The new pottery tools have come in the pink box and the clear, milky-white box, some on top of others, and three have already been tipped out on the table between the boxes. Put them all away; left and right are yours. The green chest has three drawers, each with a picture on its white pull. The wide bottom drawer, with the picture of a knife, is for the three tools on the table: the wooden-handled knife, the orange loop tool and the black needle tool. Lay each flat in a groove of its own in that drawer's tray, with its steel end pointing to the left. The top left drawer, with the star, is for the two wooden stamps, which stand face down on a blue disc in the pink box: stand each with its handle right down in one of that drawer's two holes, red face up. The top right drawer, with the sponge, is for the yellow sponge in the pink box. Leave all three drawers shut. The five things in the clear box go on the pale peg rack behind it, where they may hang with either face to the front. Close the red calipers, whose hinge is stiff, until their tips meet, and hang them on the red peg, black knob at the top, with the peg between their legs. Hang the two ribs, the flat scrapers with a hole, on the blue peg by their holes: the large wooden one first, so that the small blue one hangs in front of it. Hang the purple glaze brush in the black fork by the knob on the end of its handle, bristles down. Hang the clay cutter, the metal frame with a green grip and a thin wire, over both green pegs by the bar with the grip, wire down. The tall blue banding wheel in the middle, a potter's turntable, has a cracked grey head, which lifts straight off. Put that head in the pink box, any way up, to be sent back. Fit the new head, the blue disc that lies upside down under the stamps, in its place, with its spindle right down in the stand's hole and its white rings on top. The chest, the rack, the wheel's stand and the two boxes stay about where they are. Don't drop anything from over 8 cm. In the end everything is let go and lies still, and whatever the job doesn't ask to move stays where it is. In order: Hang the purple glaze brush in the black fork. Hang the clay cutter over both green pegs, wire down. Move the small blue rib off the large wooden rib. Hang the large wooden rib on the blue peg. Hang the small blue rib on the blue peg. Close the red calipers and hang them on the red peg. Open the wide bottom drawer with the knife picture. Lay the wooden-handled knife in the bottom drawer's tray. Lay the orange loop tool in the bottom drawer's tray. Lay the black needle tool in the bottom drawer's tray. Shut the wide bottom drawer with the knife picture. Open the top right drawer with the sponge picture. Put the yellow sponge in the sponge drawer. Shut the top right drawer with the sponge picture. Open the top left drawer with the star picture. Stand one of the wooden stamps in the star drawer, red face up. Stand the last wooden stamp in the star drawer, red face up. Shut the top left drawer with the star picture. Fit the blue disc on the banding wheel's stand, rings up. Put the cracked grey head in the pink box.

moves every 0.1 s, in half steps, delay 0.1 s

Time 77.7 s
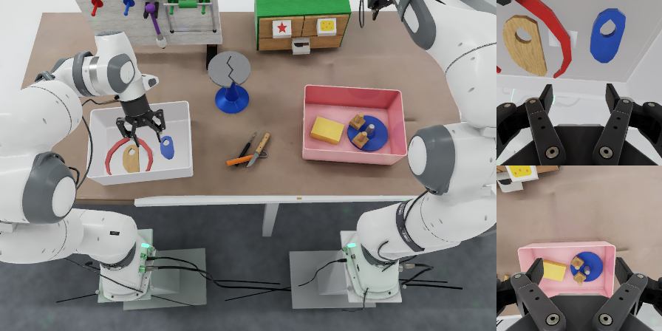C568 R597693435502600505599499490087e599645314 L420756372511587453598499521067e398645297

L422482445504510503500
L441490460504508503500
L448492465504508503507
L452494467503508504507
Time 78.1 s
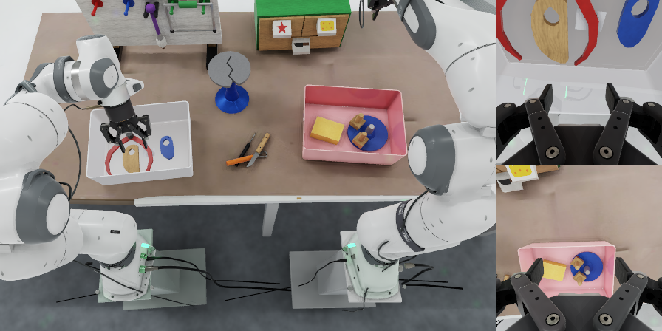C568 R597693435502600505599499490087e599645314 L412753365511587452598499520067e397645288

L454496470503508504507
L457496472504508503500
L461498477504508503500
L462500479504508503500
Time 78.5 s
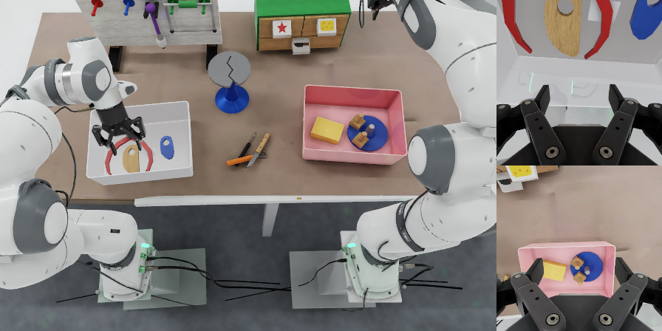C568 R597693435502600505599499490087e599645314 L407751362511587452598499520073e396646284

L464500479503508504500
L466502479503508504500
L468502482503508504500
L470502484504508503500
